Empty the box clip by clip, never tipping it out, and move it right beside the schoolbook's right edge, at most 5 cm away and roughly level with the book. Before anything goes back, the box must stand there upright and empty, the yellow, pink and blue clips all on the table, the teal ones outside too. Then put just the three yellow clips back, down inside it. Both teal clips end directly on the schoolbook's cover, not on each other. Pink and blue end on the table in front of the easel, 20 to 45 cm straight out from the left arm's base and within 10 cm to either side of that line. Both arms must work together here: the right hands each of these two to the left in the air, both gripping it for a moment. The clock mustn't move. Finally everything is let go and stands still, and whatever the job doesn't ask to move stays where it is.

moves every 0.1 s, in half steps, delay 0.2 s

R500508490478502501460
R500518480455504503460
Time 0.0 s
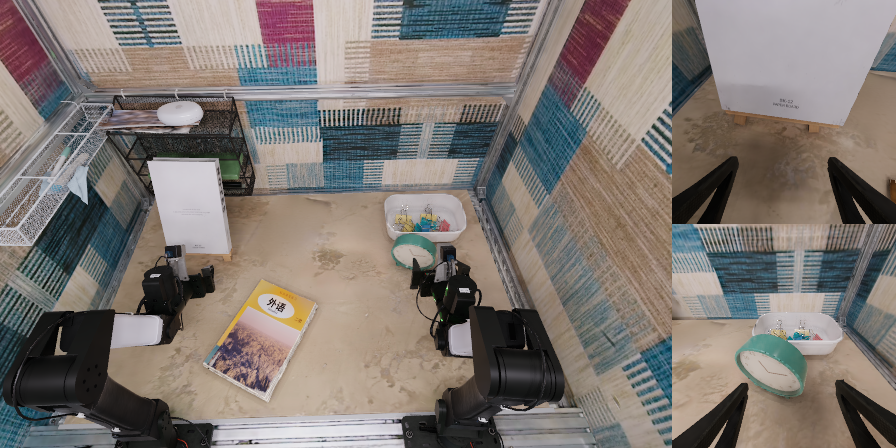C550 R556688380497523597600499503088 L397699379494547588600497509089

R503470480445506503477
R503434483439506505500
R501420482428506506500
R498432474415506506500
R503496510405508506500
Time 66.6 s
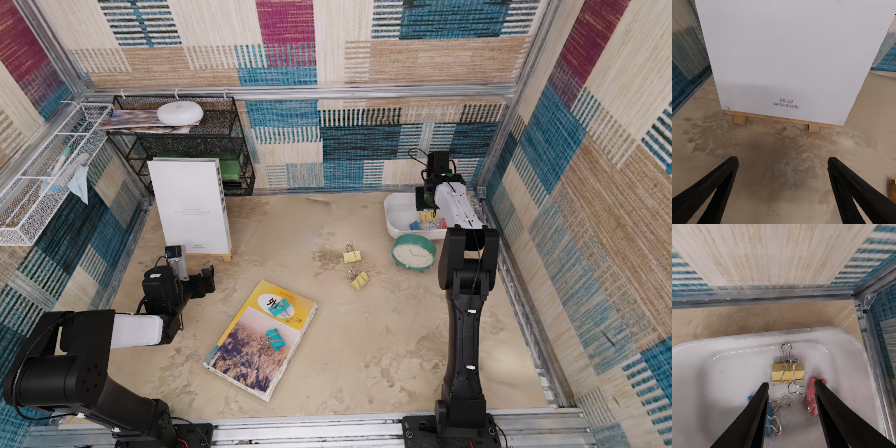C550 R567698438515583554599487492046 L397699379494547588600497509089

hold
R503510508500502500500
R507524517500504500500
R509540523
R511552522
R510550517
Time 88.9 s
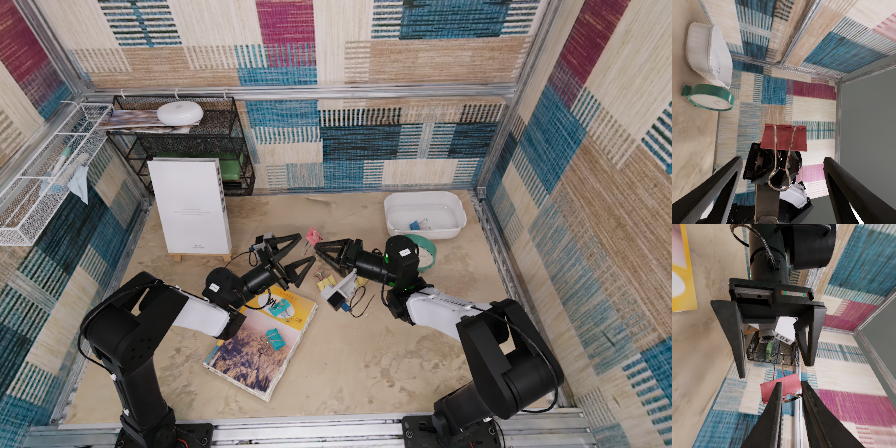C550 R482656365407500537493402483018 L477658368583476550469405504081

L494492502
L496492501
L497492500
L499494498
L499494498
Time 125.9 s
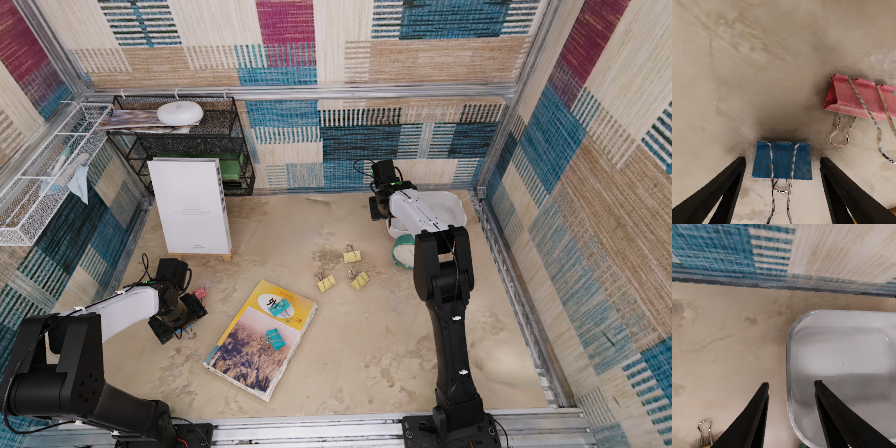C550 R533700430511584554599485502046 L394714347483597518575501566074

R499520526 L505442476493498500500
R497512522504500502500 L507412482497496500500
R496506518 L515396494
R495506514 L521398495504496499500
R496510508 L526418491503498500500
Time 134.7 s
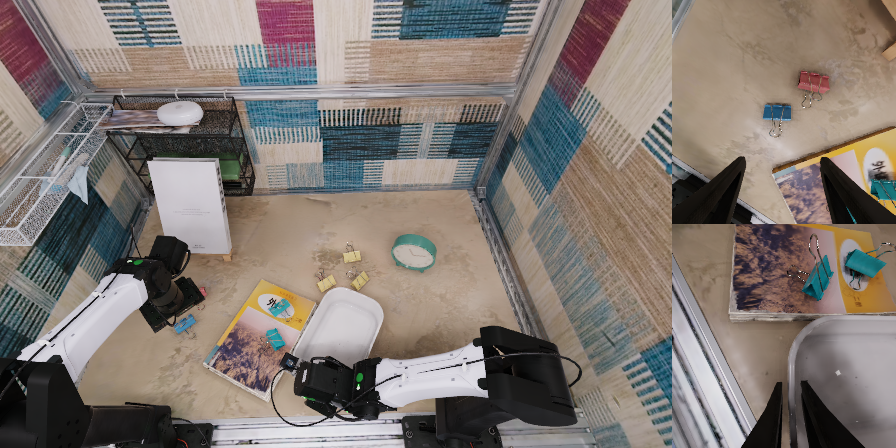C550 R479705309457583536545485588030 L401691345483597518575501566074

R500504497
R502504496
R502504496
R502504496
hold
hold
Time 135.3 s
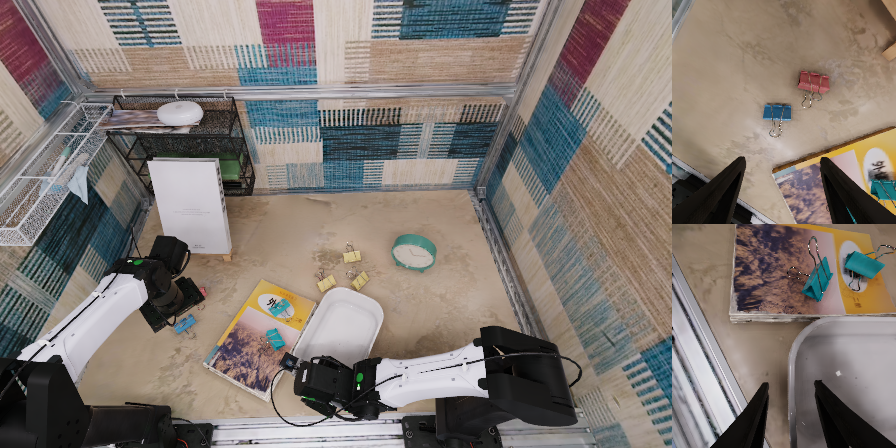C550 R479705308456583536545486588046 L401691345483597518575501566074

R519494496498502491500
R538488492498502484500
R538450492495506484500
R528412494494508485500
R505408541490514490500
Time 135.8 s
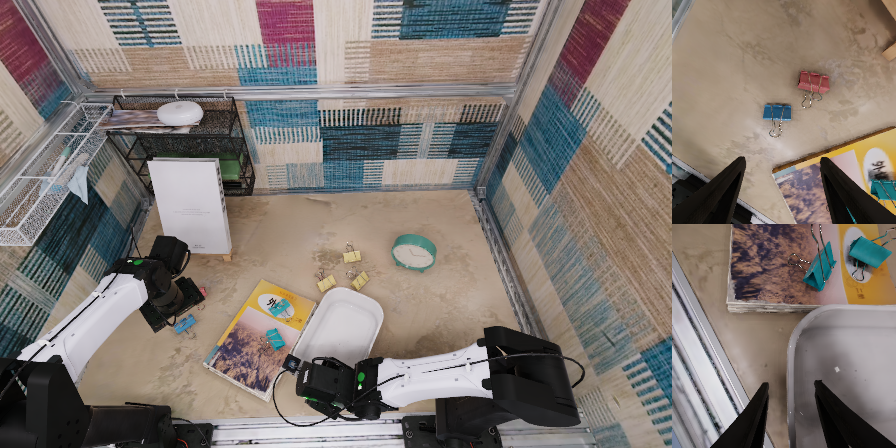C550 R482705308461585534544485589046 L401691345483597518575501566074

R499430583486520488500
R510480629482528479500
R514512644477528472500
R514528641473528473500
R513526639471528477500
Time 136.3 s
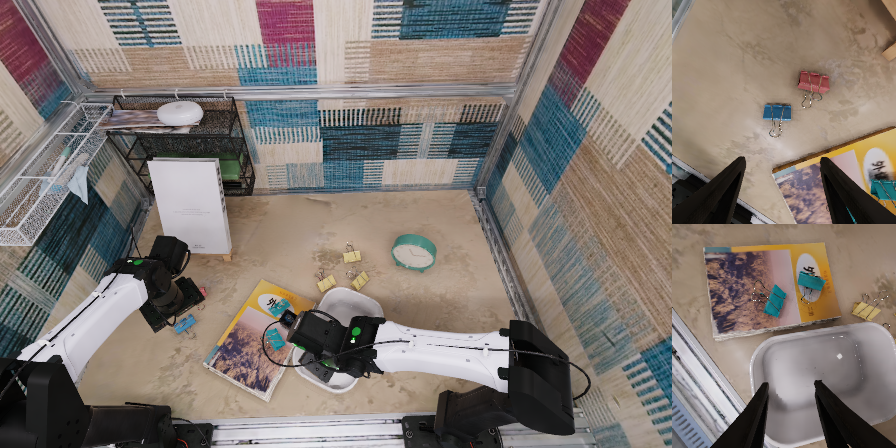C550 R482690324470589534558489581046 L401691345483597518575501566074

R509522637469530481500
R509520637465530483500
R510522624468528487500
R512522611469526488500
R511522586473522490500
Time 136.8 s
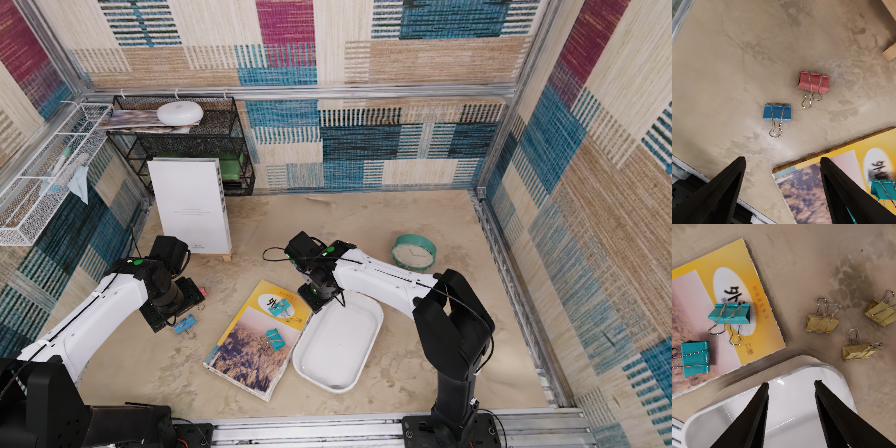C550 R483694362489597523578494562046 L401691345483597518575501566074

R508520571475518493500
R503518545481512494500
R501516532486510495500
R504516509489506496500
R505516496489504496500
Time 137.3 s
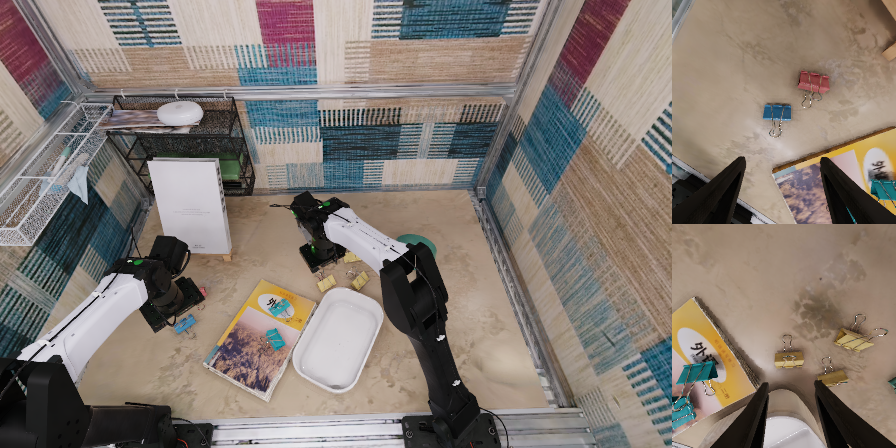C550 R483695380492598517585498553046 L401691345483597518575501566074

R506516491489502496500
R504516492492502496500
R502516496493502498500
R504518495495502496500
R502516496495502496500
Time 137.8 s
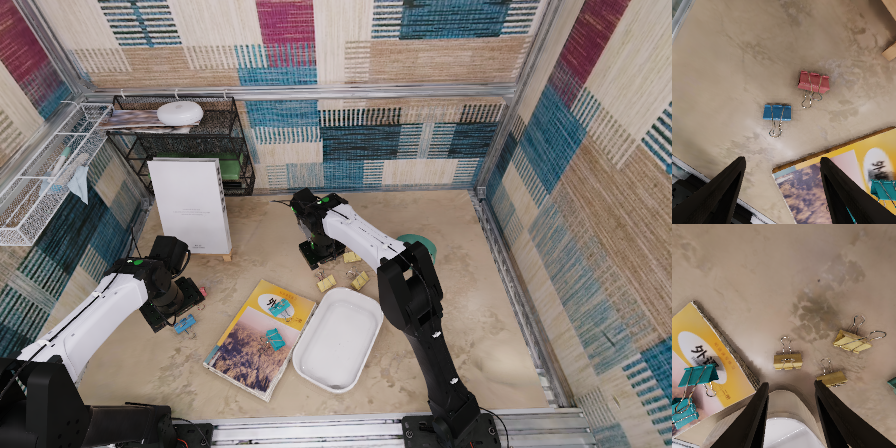C550 R483695381492599515585499552046 L401691345483597518575501566074

R500510497
R502504499
hold
R500496500
R500496503
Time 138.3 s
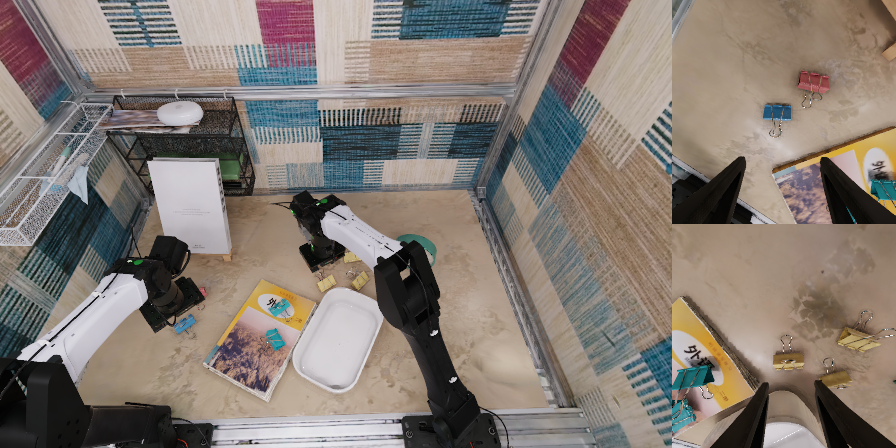C550 R483698380494599512586499551046 L401691345483597518575501566074

R501496502
R501496502
R500496500
R493512510502494503500
R487530519505490504500
R485546521504492502500
R487562517501494502500
R493568508
R498564501
R500548500496496498500
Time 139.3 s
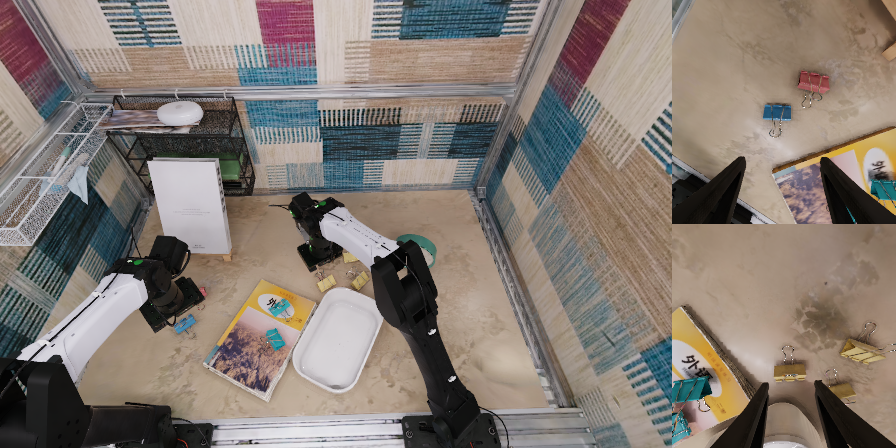C550 R481703383493599514585499552046 L401691345483597518575501566074

R500536500
R500526500
R500520500
R500518500
R502518499
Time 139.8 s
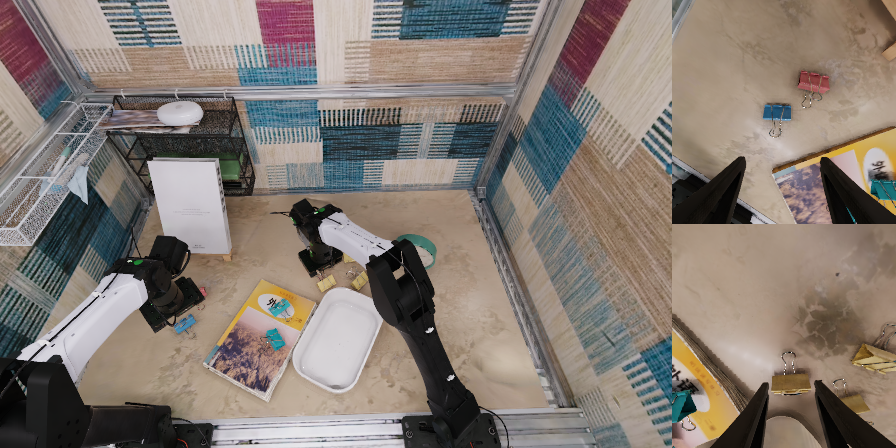C550 R481707383493599513585499552046 L401691345483597518575501566074

R502518499
R500518497
R502514496
R502510496
R500502497
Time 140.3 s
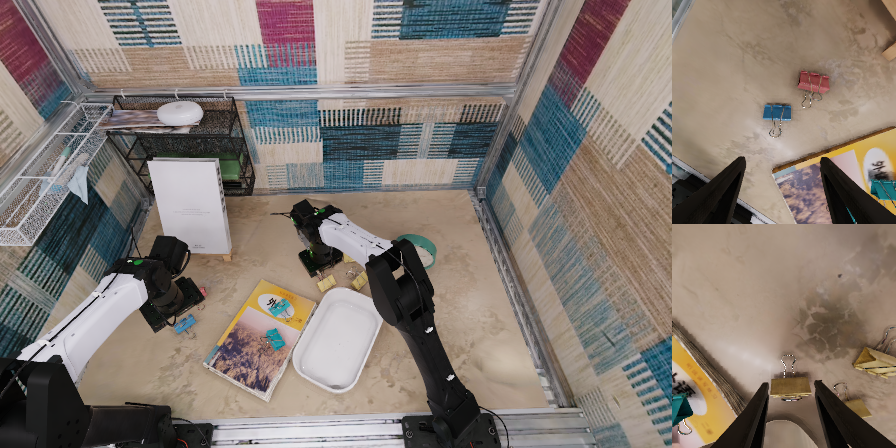C550 R481709383493599512584499554046 L401691345483597518575501566074

hold
hold
hold
R500498500500500500460
R500498500500500500460
R500498500500500500476
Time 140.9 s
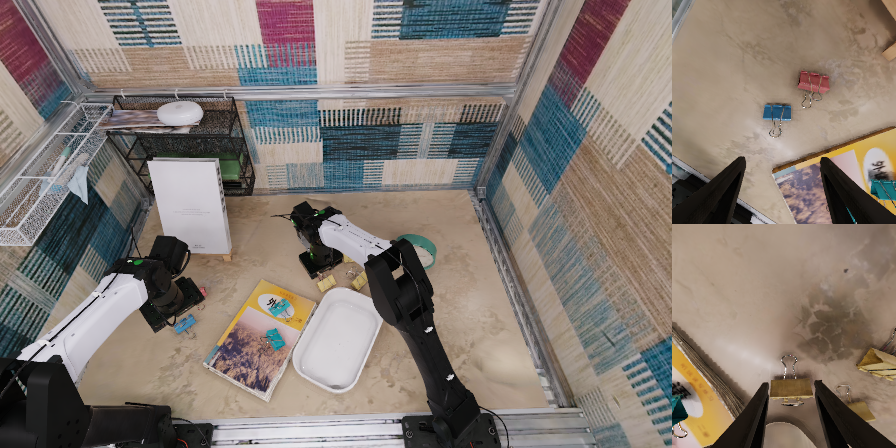C550 R482710383493599512584499554035 L401691345483597518575501566074

R500498500500500500482
R500498500500500500482
R500498500500500500482
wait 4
R505484494498500497490
R511470487494500495490
R514438485494500495490
R512412486
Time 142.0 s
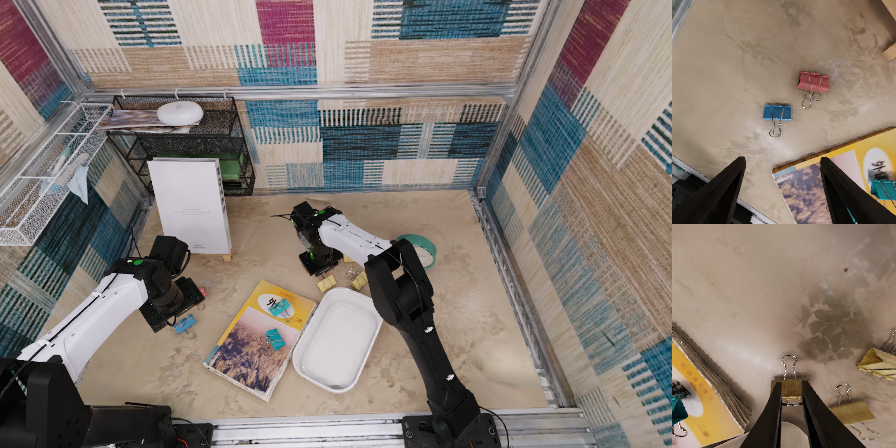C550 R482709382494599511584499554019 L401691345483597518575501566074

R507386490502500499490
R506368491507500502490
R519366469513500508490
R533374441517500510490
R553404399517500510490
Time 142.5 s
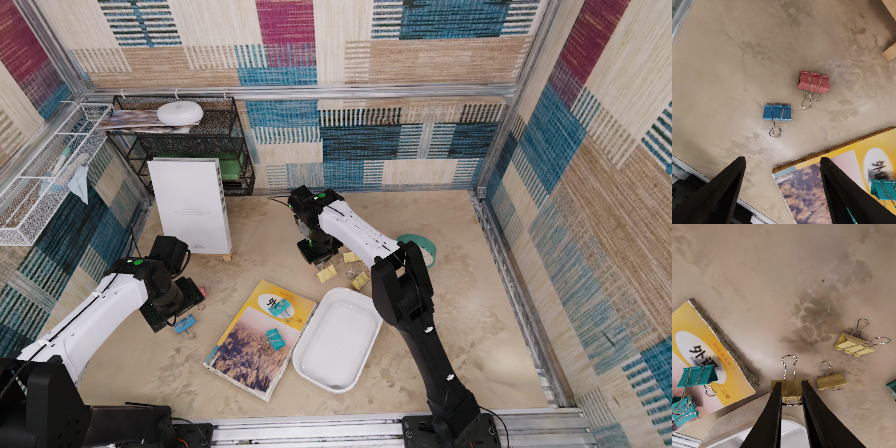C550 R482694382494599511584499554019 L401691345483597518575501566074

R556430384521498512490
R549474387521498512490
R543504404520500510490
R532520432517502510490
R526522448516504508490
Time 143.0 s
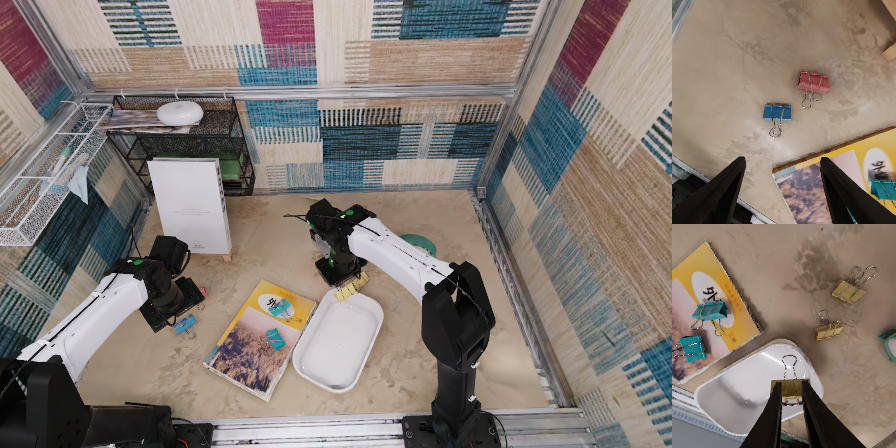C550 R496684358492599514583499556019 L401691345483597518575501566074

R515510469515504507490
R509500478512502506490
R498490494512502506490
R497486502512502506490
R494484505512502506490
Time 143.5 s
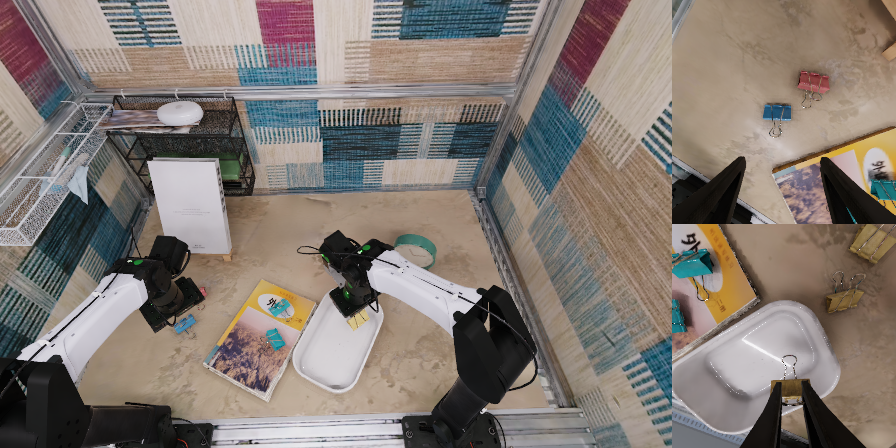C550 R502691346492599515582499557019 L401691345483597518575501566074

R496482505511504504490
R497482502511504504490
R497482502508504504490
R497484502508502504490
R498492504
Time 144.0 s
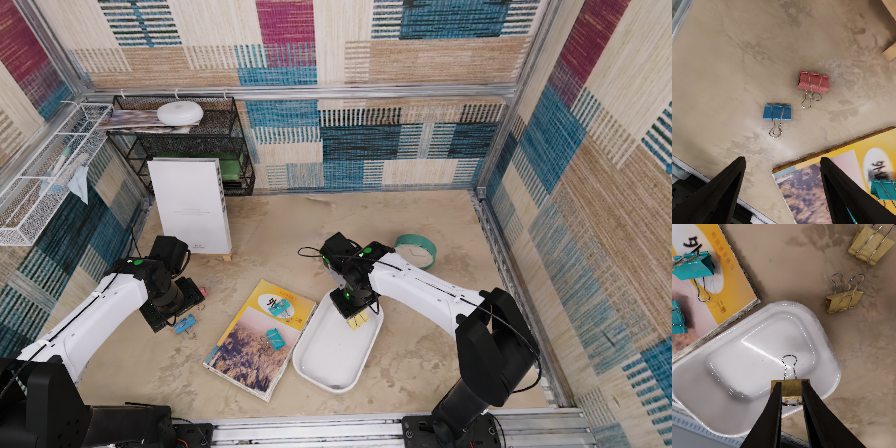C550 R502690346490598517582498557019 L401691345483597518575501566074

hold
hold
hold
hold
hold
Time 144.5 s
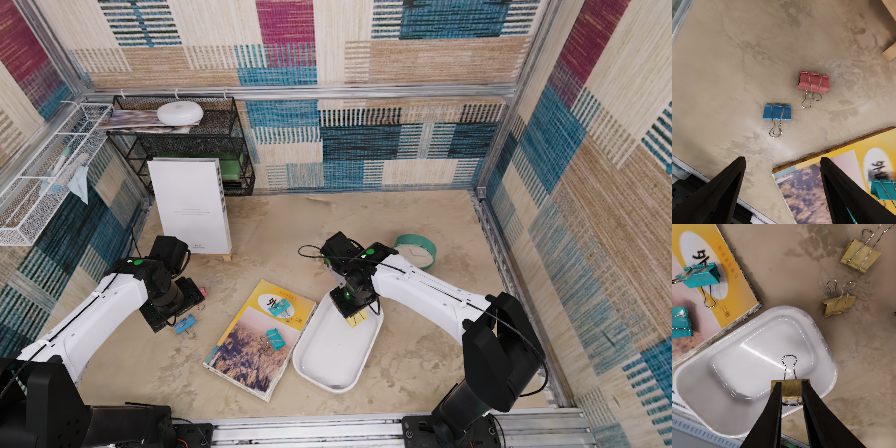C550 R501689347489597520583498556019 L401691345483597518575501566074

R488520511502500503490
R476536525506500505490
R475564526505500504490
R475584523
R485586513499500498490
R492572506
R495548506498500501490
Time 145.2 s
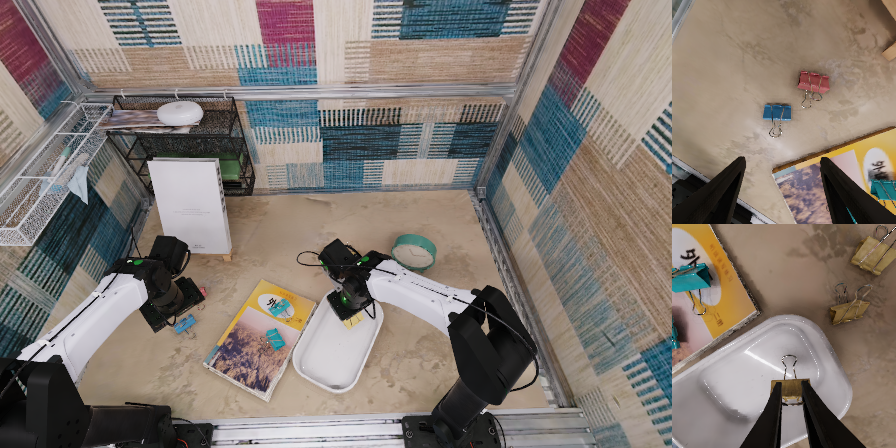C550 R499698349488597521583498556019 L401691345483597518575501566074

R498536504497500500490
R498526504
R498520501
R500516500
R502516499
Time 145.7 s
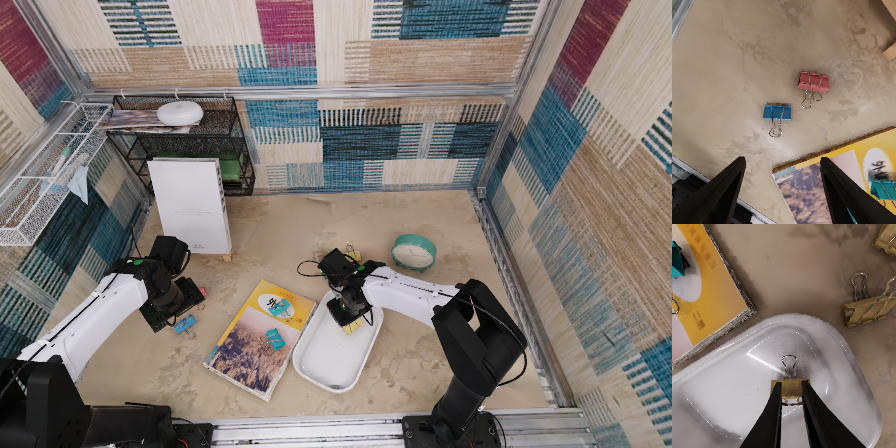C550 R499705349488597521583498556019 L401691345483597518575501566074

R502516499
R502516499
R502514499
R502508499
hold
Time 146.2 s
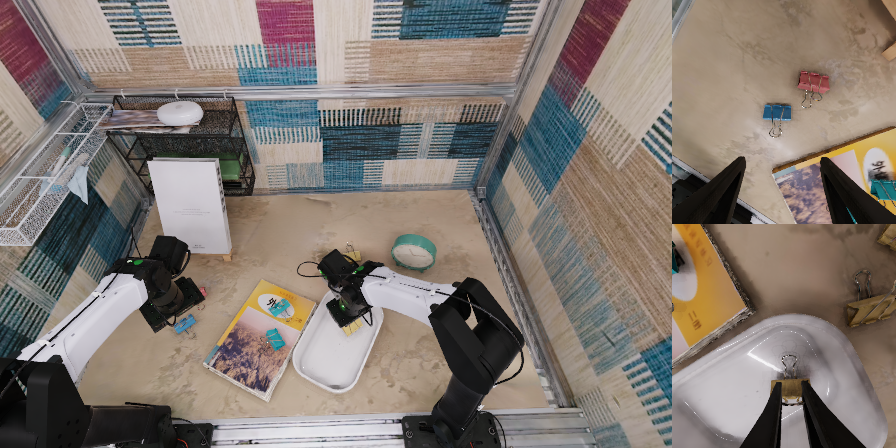C550 R499706349489597520583498556019 L401691345483597518575501566074

hold
hold
R500500500500500500528
R500500500500500500528
R500500500500500500523
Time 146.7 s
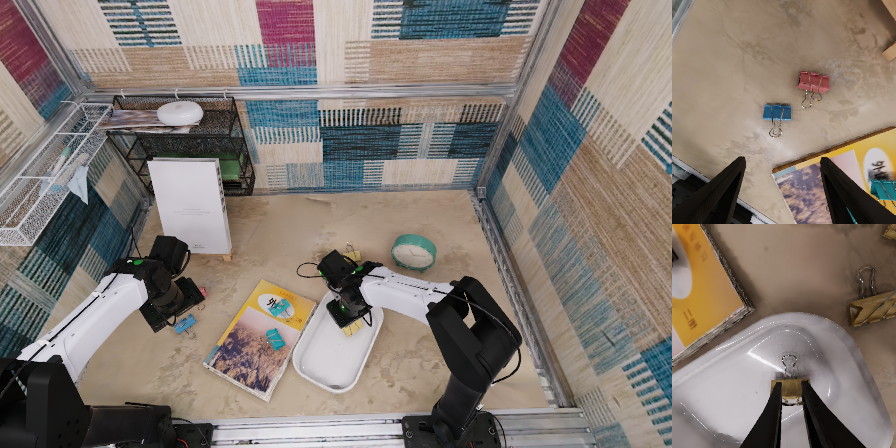C550 R499707349490597520583497556021 L401691345483597518575501566074

hold
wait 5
R507488492498500497500
R515478484494500495500
R519450479490494490500
R520420480492488489500
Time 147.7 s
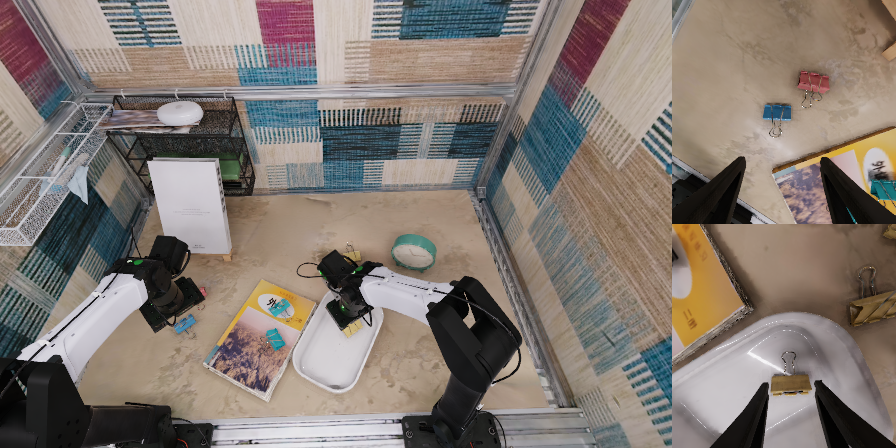C550 R499707348490598519583497556046 L401691345483597518575501566074

R511402514492478489500
R514404542491468487500
R519444580485464486500
R528492599477462479500
R532526593472464479500
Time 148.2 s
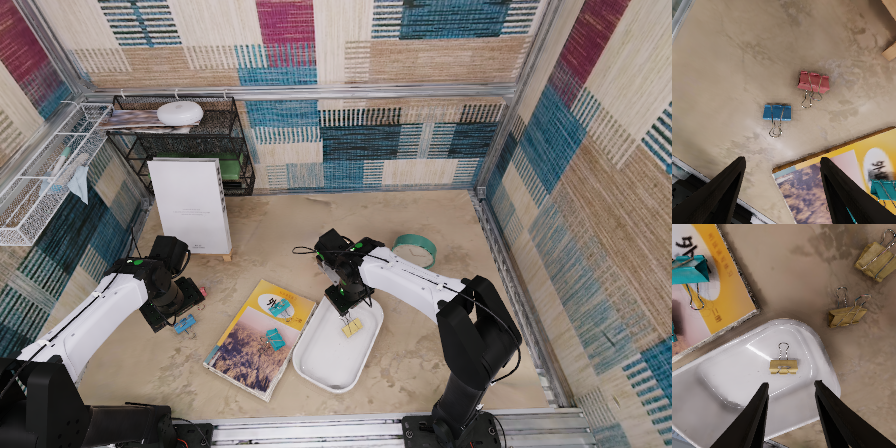C550 R499693354492598516578496563046 L401691345483597518575501566074

R526530583473466483500
R520516565477472489500
R513504555482476493500
R509500536486482495500
R505502524490488497500
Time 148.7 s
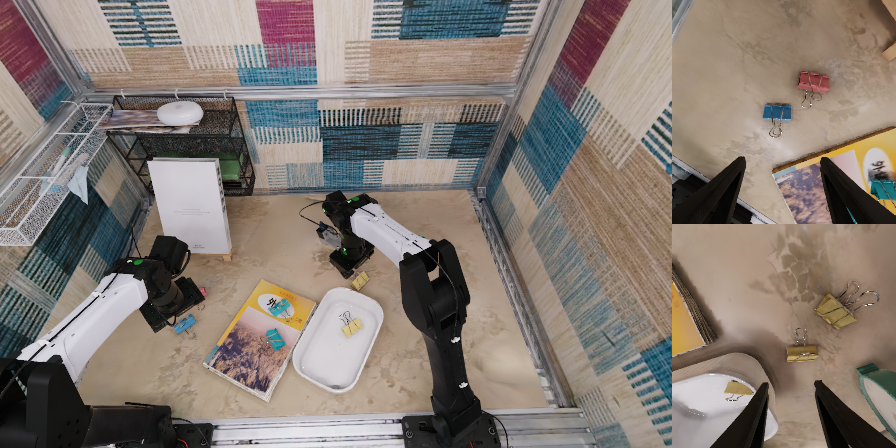C550 R503697378500600505568496573046 L401691345483597518575501566074

R507502502490492497500
R505500494492494499500
R504498489492496499500
R503498490494496499500
R501498492494496499500
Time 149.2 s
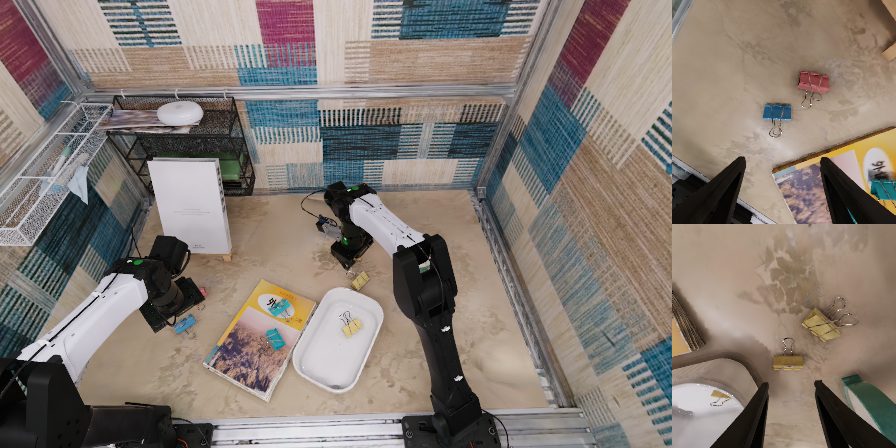C550 R504698383501600503564497577046 L401691345483597518575501566074

R501498492
R501498494
R499500496
hold
hold
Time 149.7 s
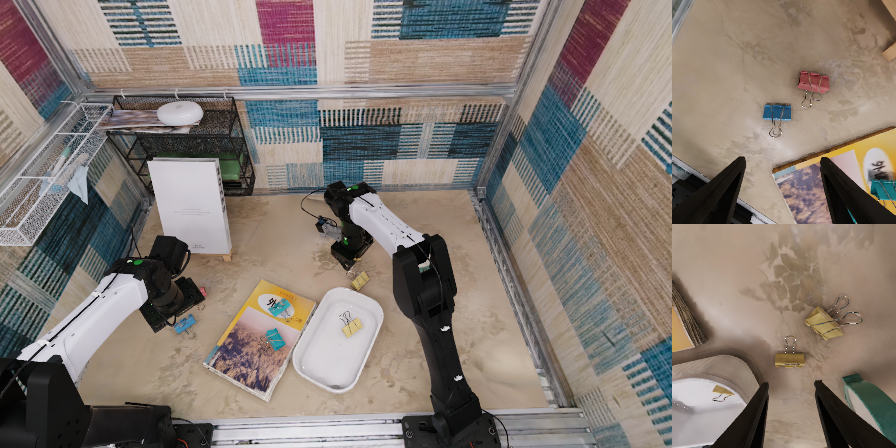C550 R504697382501600501563499578046 L401691345483597518575501566074

hold
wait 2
R502512509503510500500
R503524518504520502500
R503540515504516502500
R506552511503512500500
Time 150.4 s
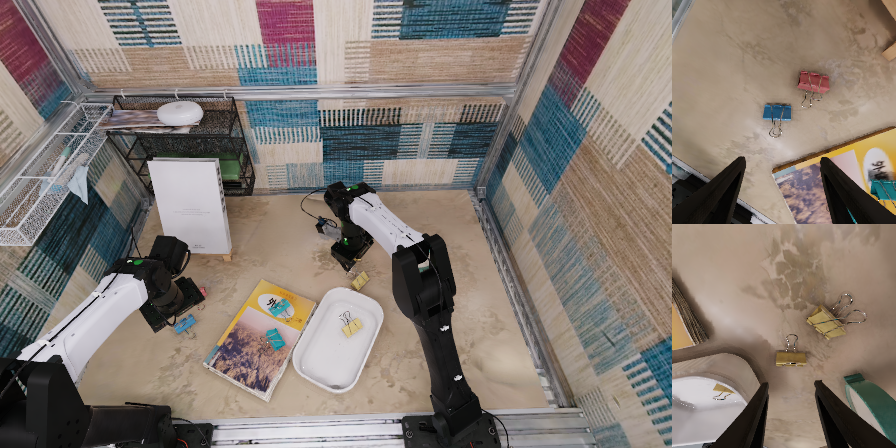C550 R504697382501600500563499577046 L401691345483597518575501566074

R504554502500508500500
R501546502
R501534502
R502524499500504500500
R502516499
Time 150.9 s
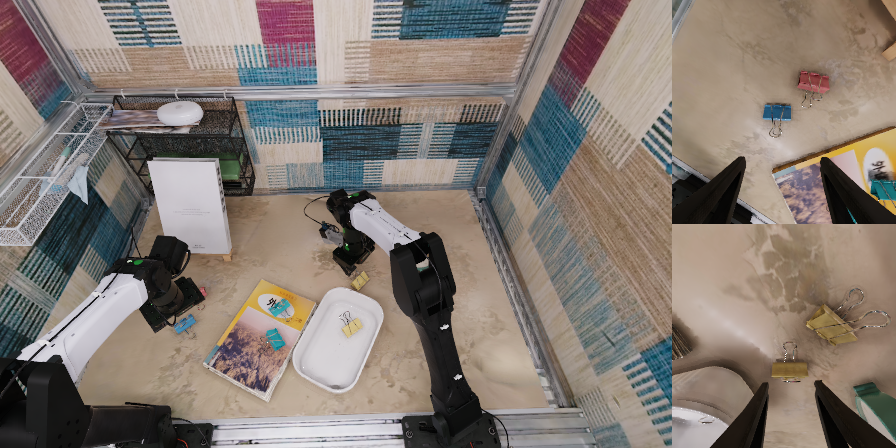C550 R505705382501600500566499575046 L401691345483597518575501566074

R500510500
R502510499
R502510499
R502510499
R502510499
R502510499
R502506499
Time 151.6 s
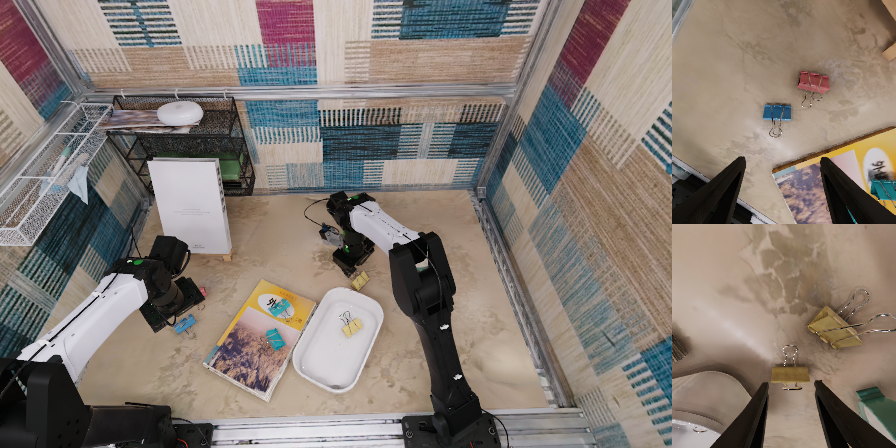C550 R505707383501600500567499574046 L401691345483597518575501566074

hold
hold
hold
hold
hold
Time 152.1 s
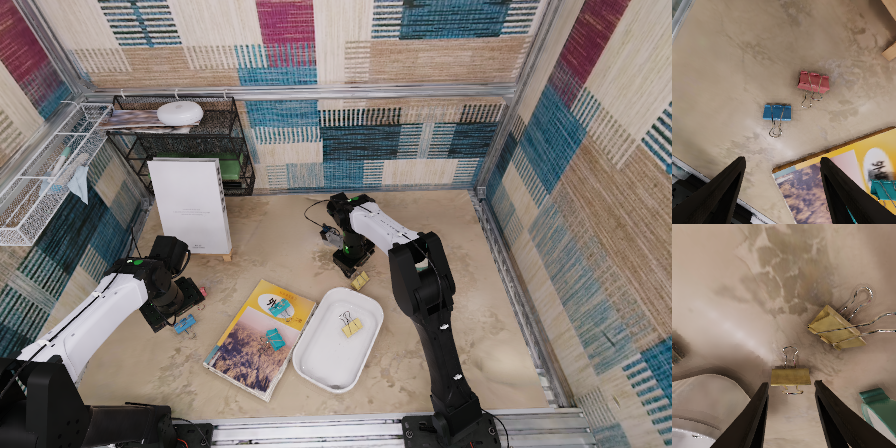C550 R505708382501600500568499574046 L401691345483597518575501566074

R502500499500500500460
R502500499500500500460
R500500500500500500475
R500498500500500500482
R500498500500500500482
R500498500502500499482
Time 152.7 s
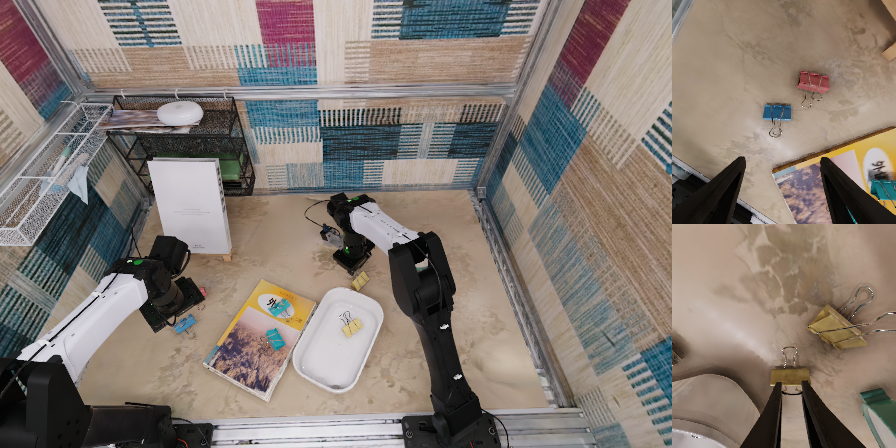C550 R505708382501600500568500573019 L401691345483597518575501566074

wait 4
R506484491496500498490
R511470484494500495490
R510438483494502495490
R510408480494504495490
R503378490502510499490
R500362493506514501490
R494368462511518504490
R486378431513520508490
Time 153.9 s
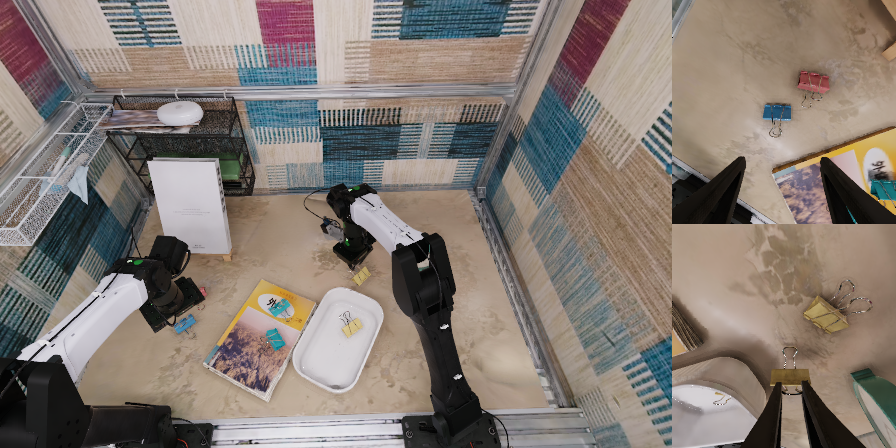C550 R506697382502600498570500571019 L401691345483597518575501566074

R482420381507520502490
R474448363506520501490
R470482355506520501490
R469504364507520502490
R475510379509520506490
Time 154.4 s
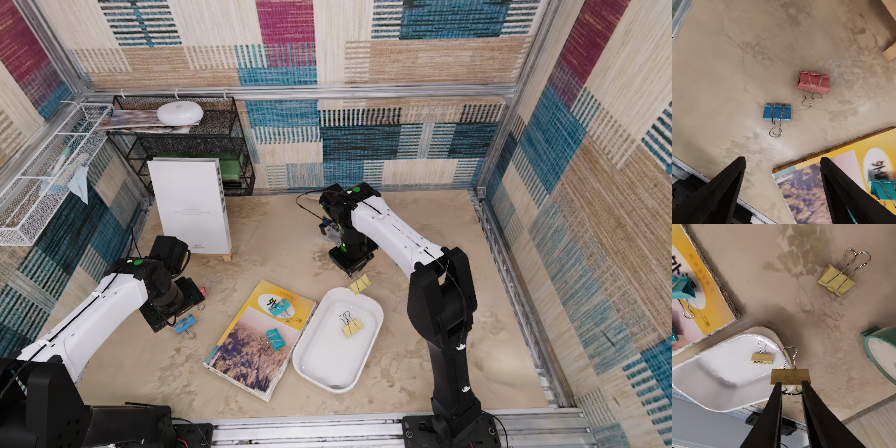C550 R504684363503600498578499563019 L401691345483597518575501566074

R476508393512518506490
R480502415512516506490
R481498430512512506490
R484494455509508506490
R490492470508504504490
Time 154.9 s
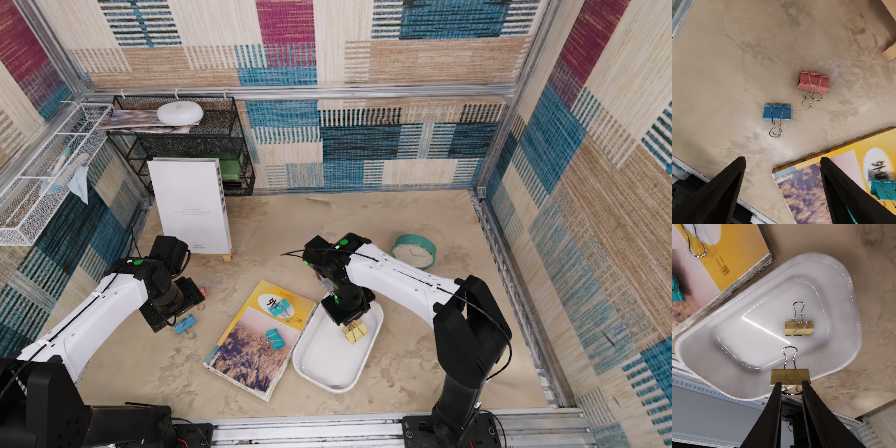C550 R500690334505600497582498557019 L401691345483597518575501566074

R492486489509502506490
R493484498508500507490
R494480502508500507490
R495480504506498505490
R497480502506498505490
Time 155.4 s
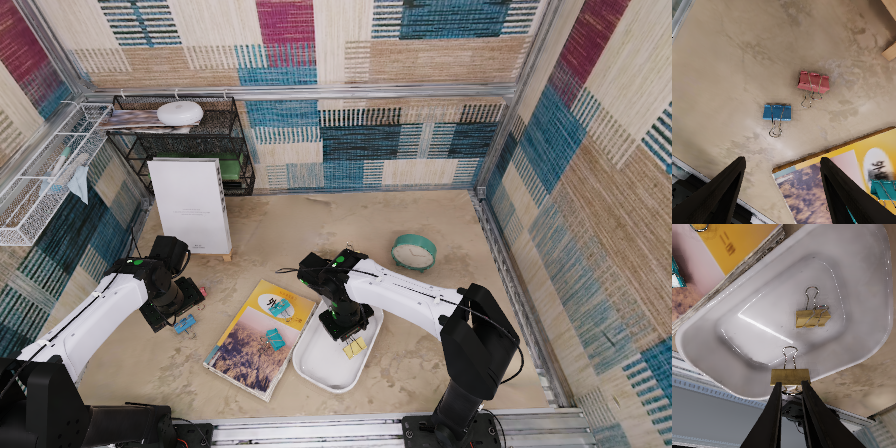C550 R500691330505600497583497556019 L401691345483597518575501566074

R497480502506498505490
R497482502506498505490
R497488502
R496494501
hold
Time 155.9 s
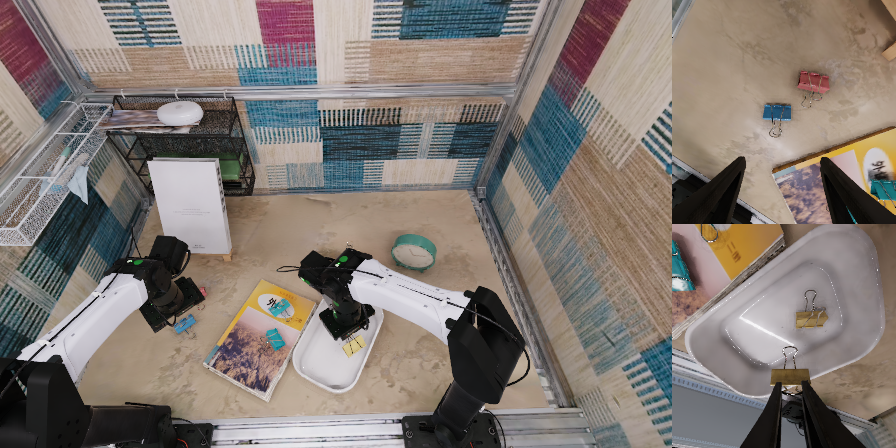C550 R500689330503600499583498555019 L401691345483597518575501566074

hold
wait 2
R485518513502500503490
R473540525505500506490
R473568525504498505490
R481594519
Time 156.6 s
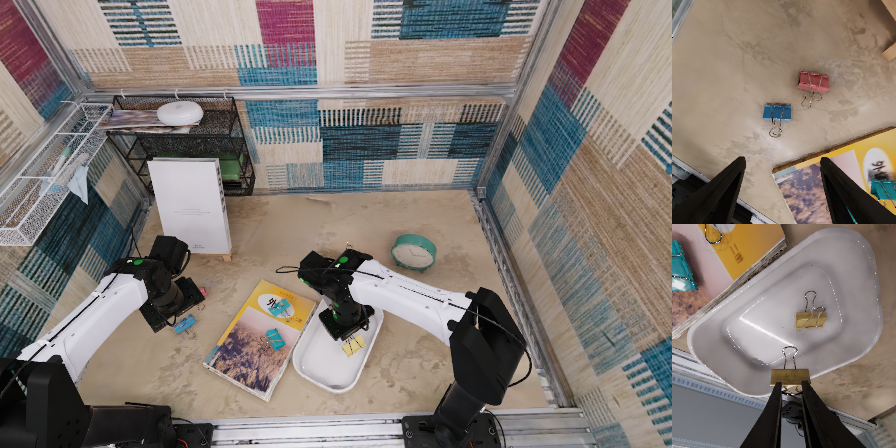C550 R499689330502600501583498556019 L401691345483597518575501566074

R498596507
R502582503498500497490
R504558502498500497490
R506544501496500495490
R509534498496500495490
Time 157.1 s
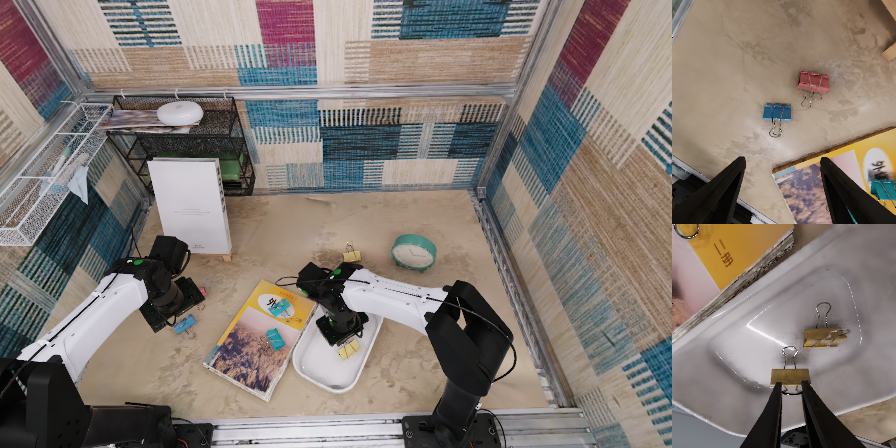C550 R497702332501600501583498556019 L401691345483597518575501566074

R512528496496500495490
R514524495495500494490
R514522495495500494490
R512520496495500494490
R512520496495500494490
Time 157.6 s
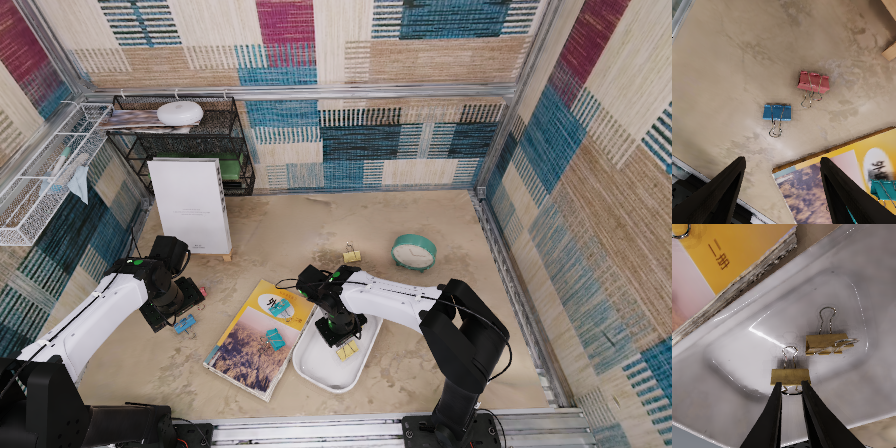C550 R496704332501600502583498556019 L401691345483597518575501566074

R512520496496500495490
R509514496
R504506499
hold
hold
hold
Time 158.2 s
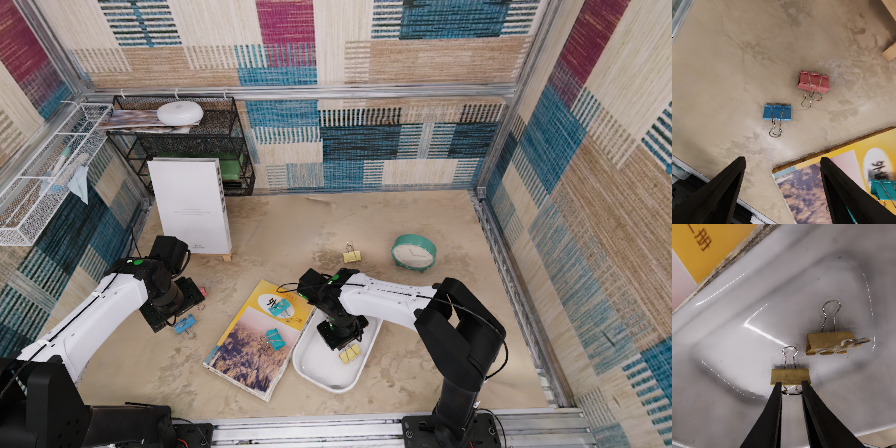C550 R497707331503600500582497556019 L401691345483597518575501566074

hold
hold
R500498500500500500528
R500498500500500500528
R500498500500500500523
hold
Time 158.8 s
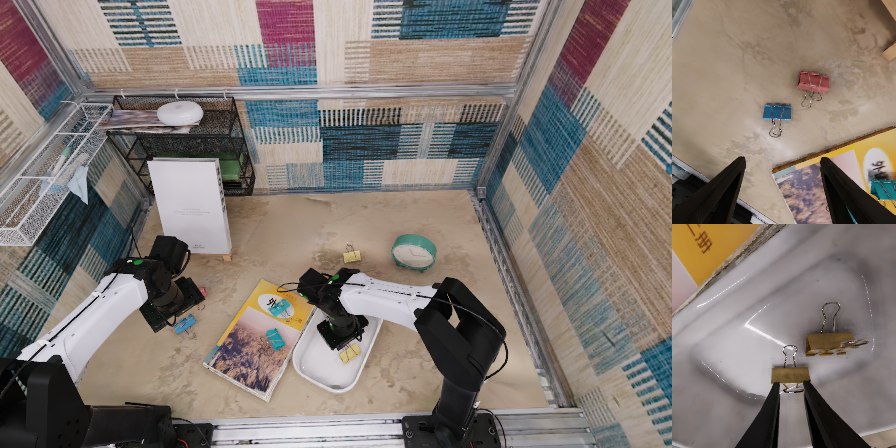C550 R497707332503600500582497557044 L401691345483597518575501566074

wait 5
R505484496498500497500
R510470493496500495500
R506442505499502498500
R503418518502504503500
R503422565512510509500
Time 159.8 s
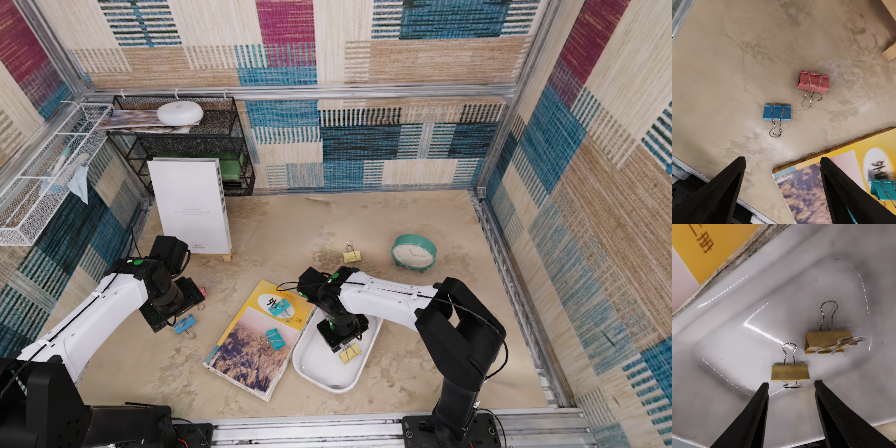C550 R498705332504600500582497557046 L401691345483597518575501566074

R505436605517516513500
R514458634519520513500
R515478645517522510500
R513496647515520507500
R510502649516520508500
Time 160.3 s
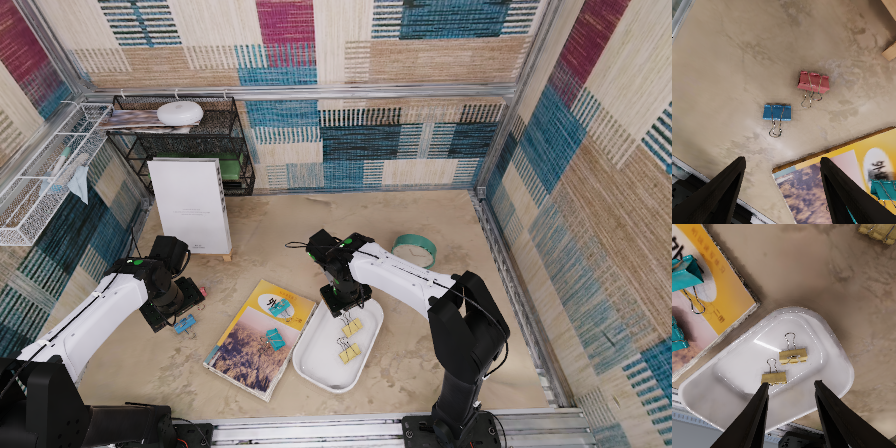C550 R499693350498600508589498546046 L401691345483597518575501566074

R507502651520522510500
R507502654522522509500
R504508644520520507500
R503514632518520507500
R503516605515516507500
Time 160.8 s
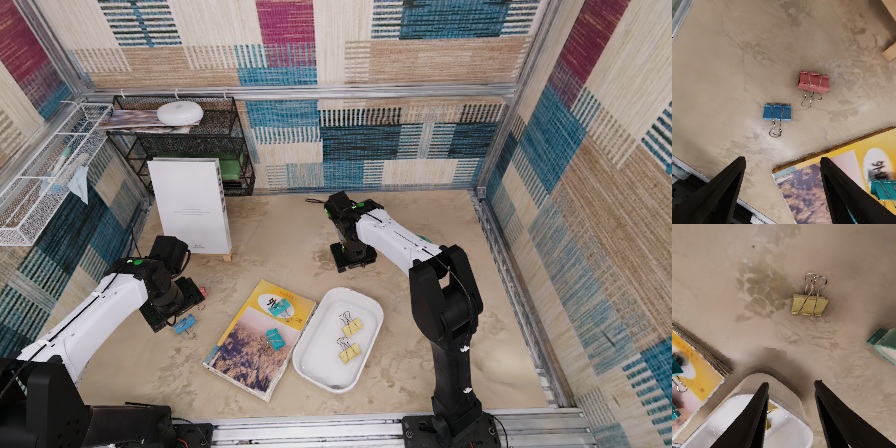C550 R503694381496598518595498530046 L401691345483597518575501566074

R501512589514514505500
R497506564511510504500
R494502549510508503500
R494500529507506502500
R493498518505504504500
